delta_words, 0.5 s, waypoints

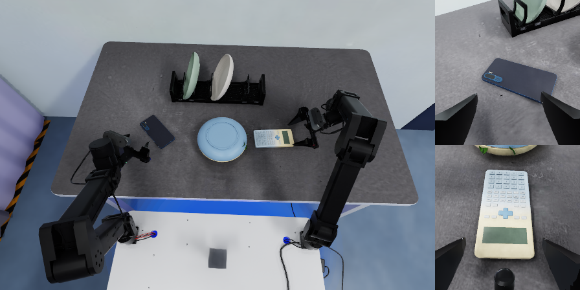R 313 845 488, -74 67 -5, -6 0 100, 91. L -286 788 424, 25 50 83, 93 11 -35, 75. Camera 882, 1 89 46, 100 -1 0

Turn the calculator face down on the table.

R left 13 down 25 tipaway 0 open 1 L right 0 tipaway 0 close 1
